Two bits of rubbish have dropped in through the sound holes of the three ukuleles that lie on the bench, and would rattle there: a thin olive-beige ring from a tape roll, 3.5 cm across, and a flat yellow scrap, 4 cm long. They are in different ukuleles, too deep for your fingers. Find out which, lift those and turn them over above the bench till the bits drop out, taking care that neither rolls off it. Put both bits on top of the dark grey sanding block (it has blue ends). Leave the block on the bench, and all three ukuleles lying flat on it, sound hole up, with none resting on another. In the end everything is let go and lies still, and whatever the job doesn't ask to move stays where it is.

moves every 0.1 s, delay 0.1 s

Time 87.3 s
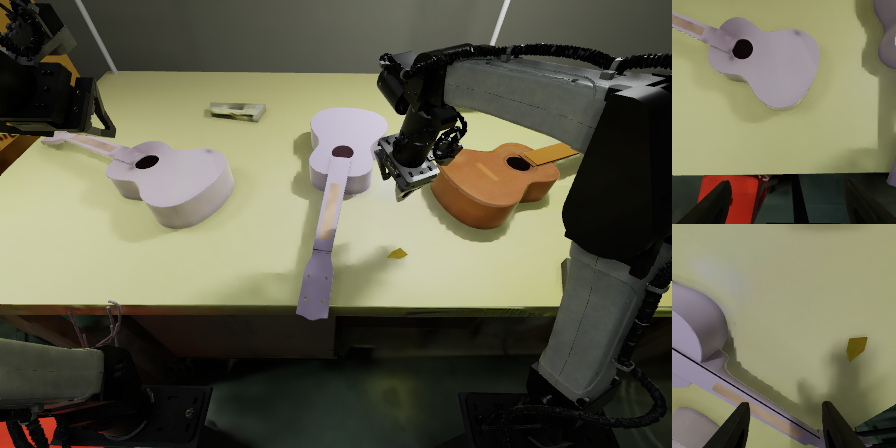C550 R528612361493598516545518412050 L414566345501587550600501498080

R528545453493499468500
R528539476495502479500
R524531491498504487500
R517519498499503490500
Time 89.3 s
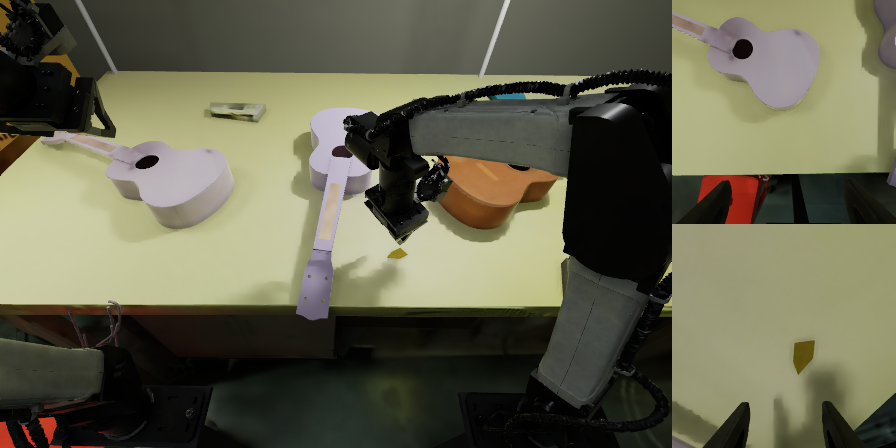C550 R528625348511599512550505414050 L414566345501587550600501498080

R504500497
R504500497
R511515495497502495500
R519530494496505492500
R524539492494506490500
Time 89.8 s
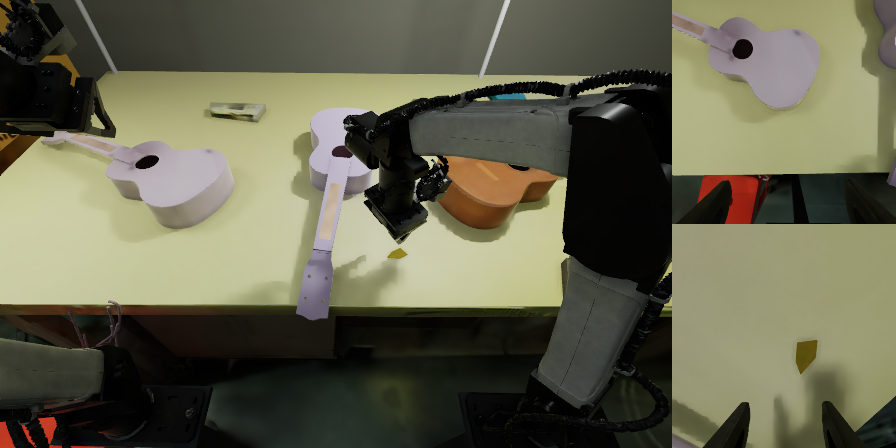C550 R529625348511599512550505413050 L414566345501587550600501498080

R527543491493507488500
R521542494495505489500
R516542495496504490500
R513535495497502492500
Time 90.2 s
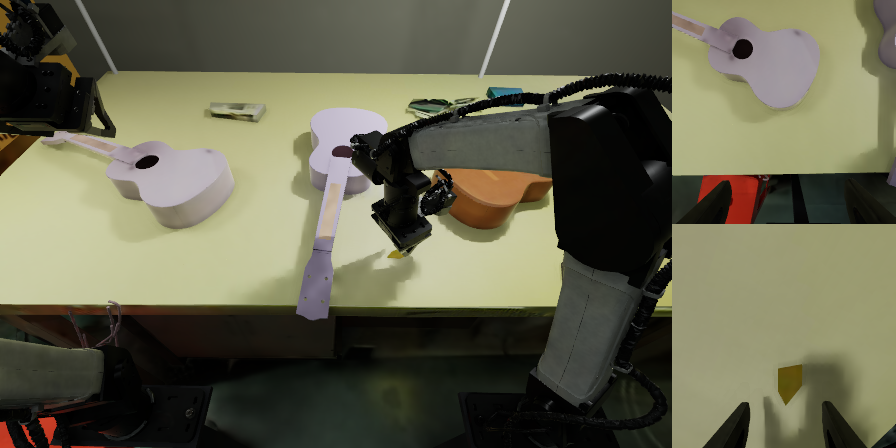C550 R533634347514599508546500411050 L414566345501587550600501498080

R511529497498502493500
R511524497497501493500
R511521496497501492500
R512520494496501492500
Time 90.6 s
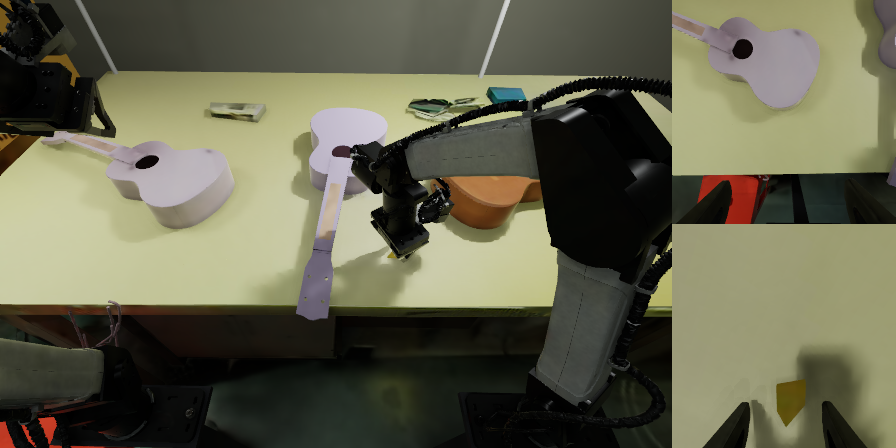C550 R533638347514599509545501411050 L414566345501587550600501498080

R513518493496501491500
R514518492496501491500
R514517492495501491500
R514517492495501491500
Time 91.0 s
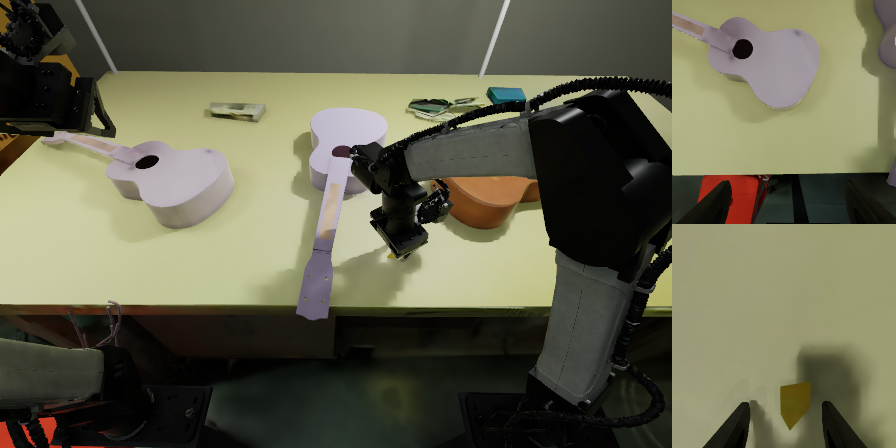C550 R532639348514599509545502411050 L414566345501587550600501498080

R514517492495501491500
R514517492495501491500
R514517492495501491500
R513517492495501491500
R513517492495501491500
R512513493496501493500
R511512493496501493500
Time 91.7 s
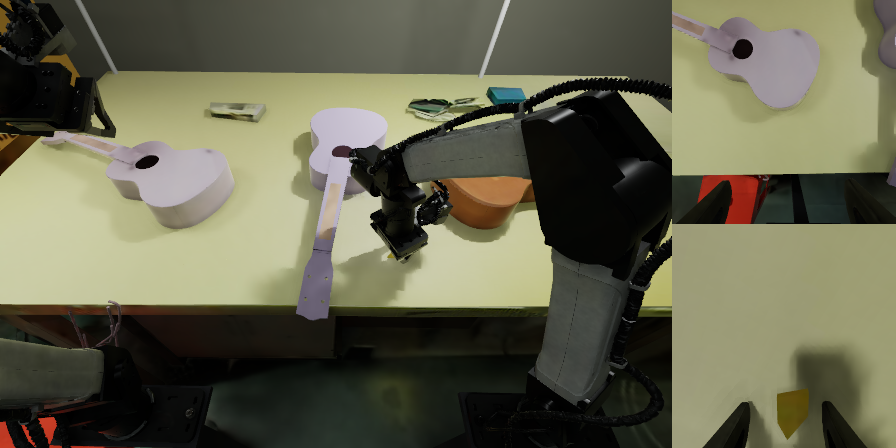C550 R533640348515598508545501411050 L414566345501587550600501498080

R511512493496501493500
R511512493496501493500
R511512493496501493500
R511512493496501493500
R511512493496501493500
R511512493496501493500
R511512493496501493500
R511512493496501493500
R511512493496501493500
R511512493496501493460
R511512493496501493460
R510512493496501494477
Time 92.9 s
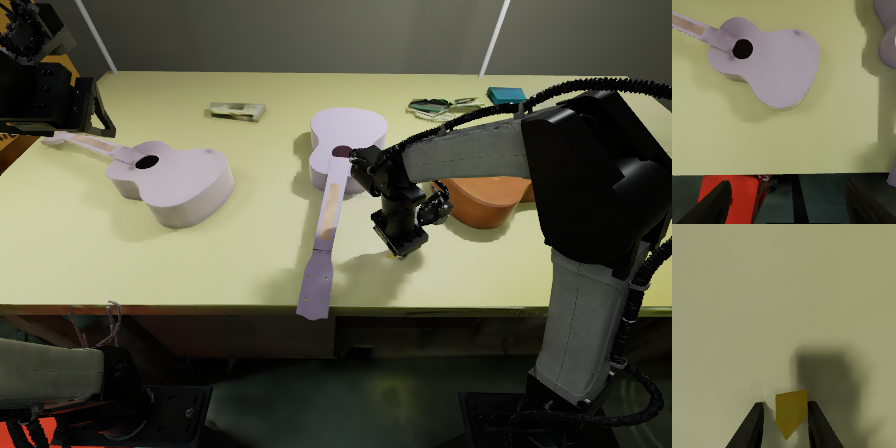C550 R533640347516598508544500410025 L414566345501587550600501498080

R510512494497501494489
R510511494497500494489
R510511494496500494489
R502485497500499498490
R494458500503498502490
R506439500502499502490
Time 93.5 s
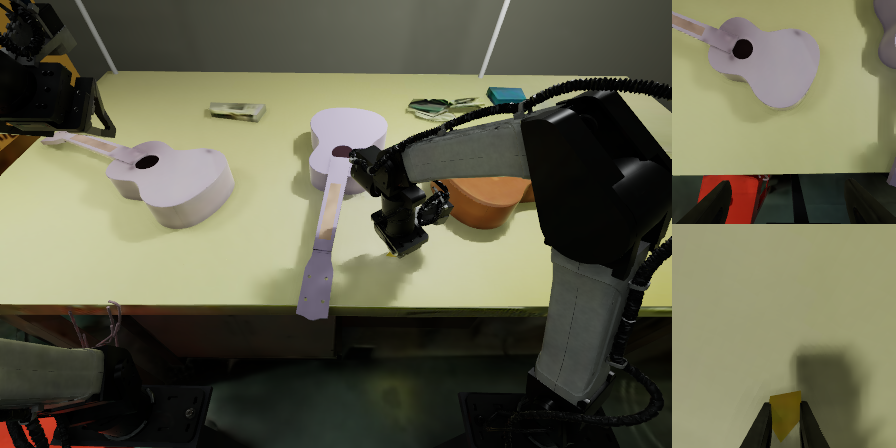C550 R533640347516598508544500410019 L414566345501587550600501498080

R519422502503501501490
R543432493499505499490
R566453483494509496490
R578472476490512494490
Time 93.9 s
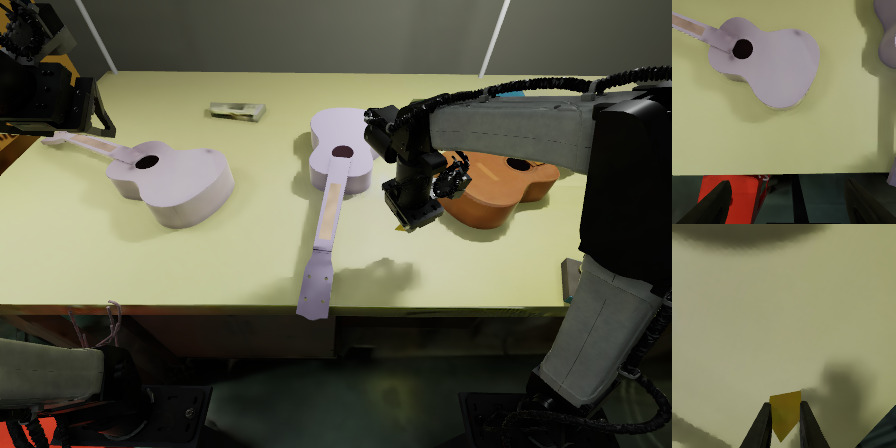C550 R539622351513598513539507408019 L414566345501587550600501498080

R579482475489512495490
R576486472491512496490
R573486471493513497490
R570488471497513498490
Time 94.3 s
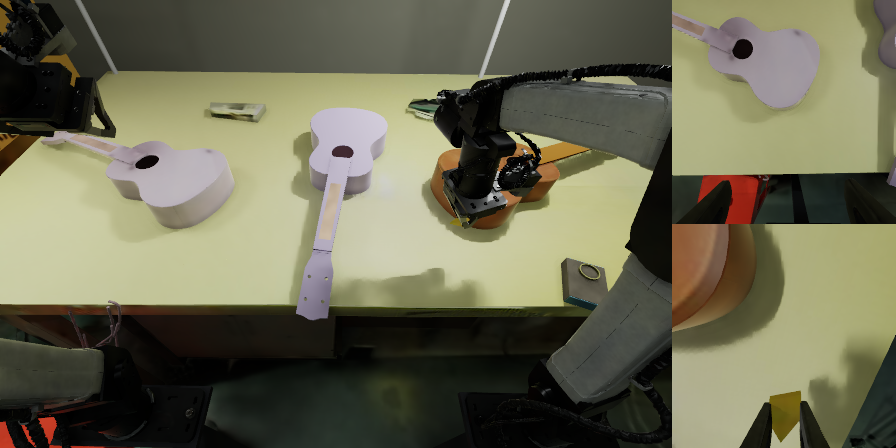C550 R568617347518598503517500402019 L414566345501587550600501498080

R568490474500514498490
R566495469499514498490
R564498468499514498490
R560502466500514498490
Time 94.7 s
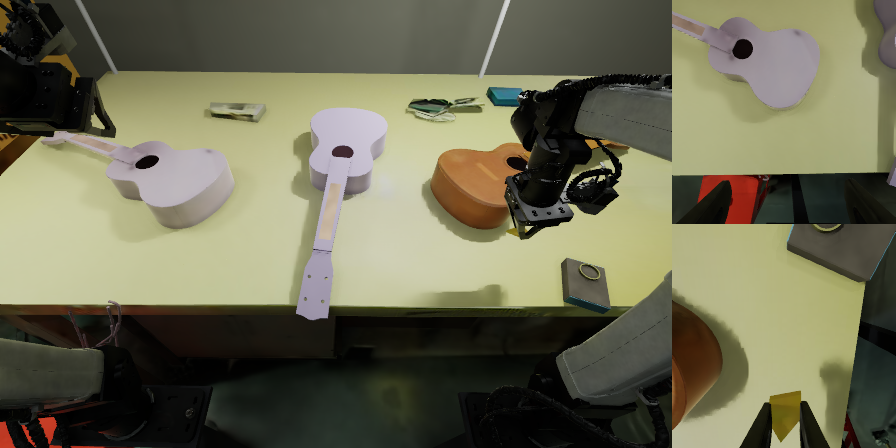C550 R588616340518598498498499400019 L414566345501587550600501498080

R557504465501513498490
R552507467501512498490
R549509471502511497490
R540517478499507498490
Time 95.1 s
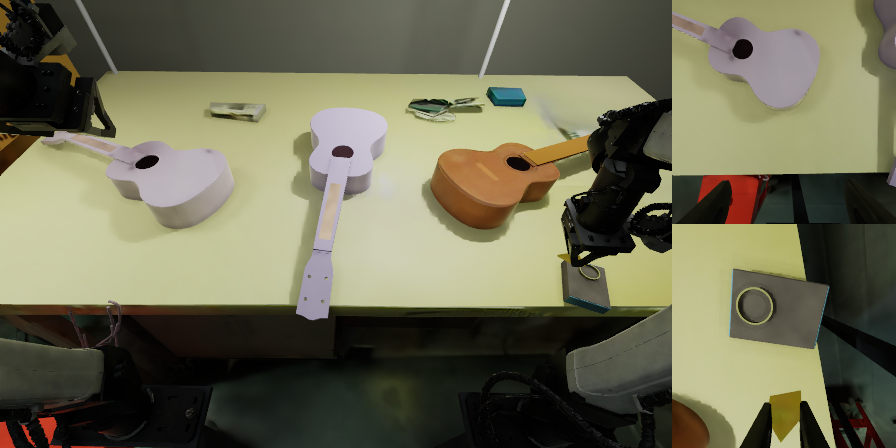C550 R607620327516598492476496403019 L414566345501587550600501498080

R532523482497505500490
R523519490
R517517493497500500490
R510504498500499498490
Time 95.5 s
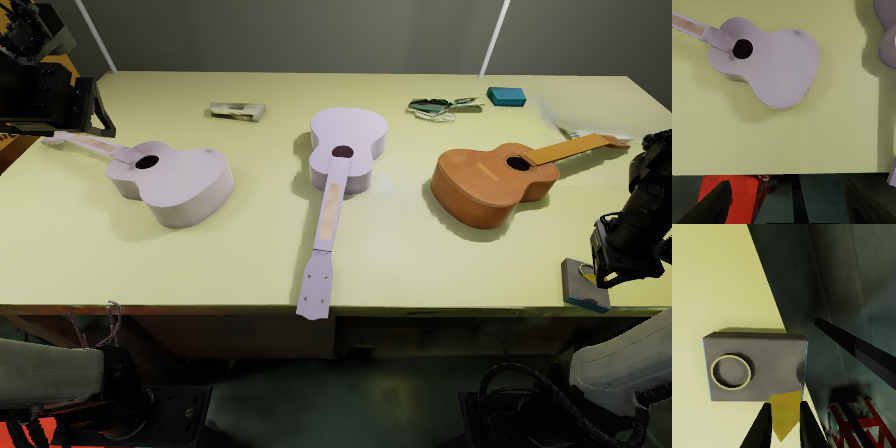C550 R617626321515598489466494406019 L414566345501587550600501498080

R506493502502499497490
R503492502501498497490
R502492501501498498490
R502492501501498498490
R503492501501498498490
R502492501501498498490
R502492502501498498490
R502492501501498498490
R502492501501498498490
R502492501501498498490
R502492501501498498490
R502492501501498498490
R502492501
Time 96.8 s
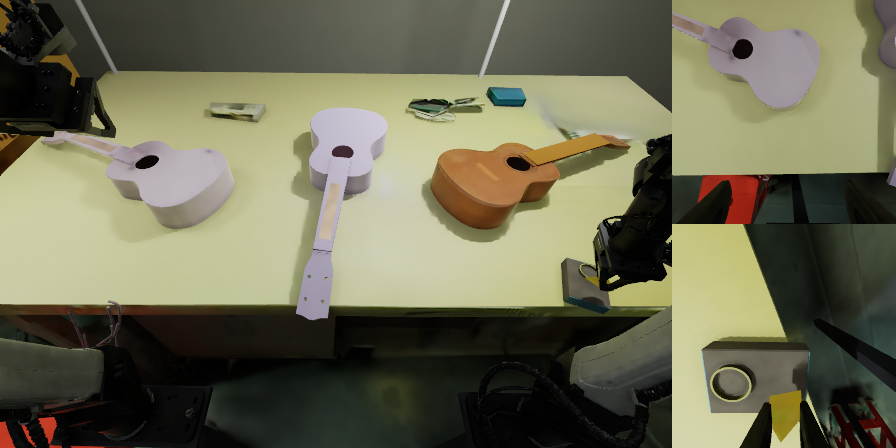C550 R618627321515598489466495406019 L414566345501587550600501498080

R502493501
R502494501
R501496501
R501497501
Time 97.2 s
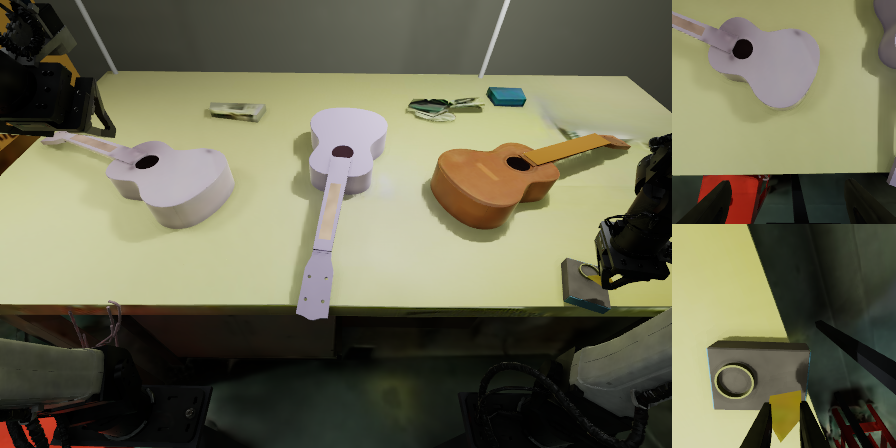C550 R619626321516598490467496406019 L414566345501587550600501498080

R501497501
R501497501
R501497501
R501497501
R500497500
hold
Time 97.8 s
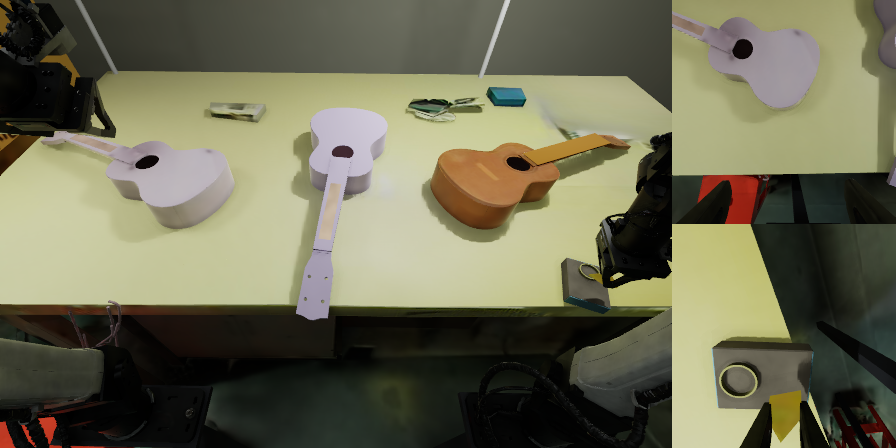C550 R619625321517598491467497406019 L414566345501587550600501498080

R499500498
R499500498
R498500498
R498500498
R498500498
R499500498
R499500498
R499500498
R498508499501500500490
R497517500502501501490
R497524500
R497531500500500501490
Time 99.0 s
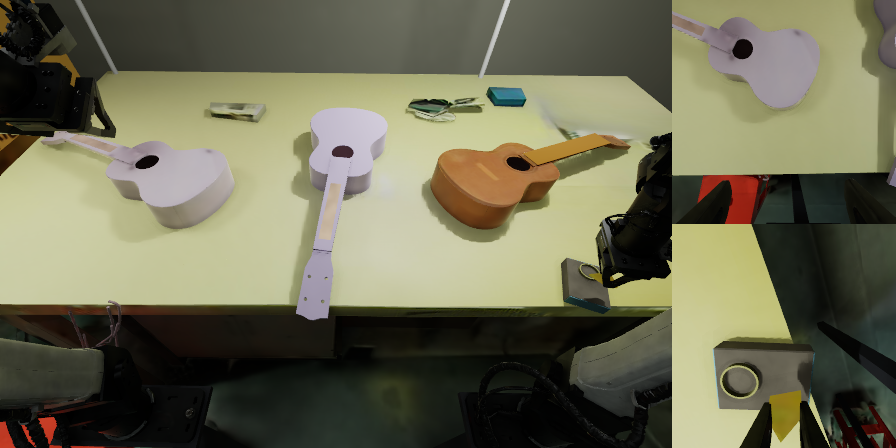C550 R619626321517598491467497406019 L414566345501587550600501498080

R498529502
R499528503
R499525502
R498524500
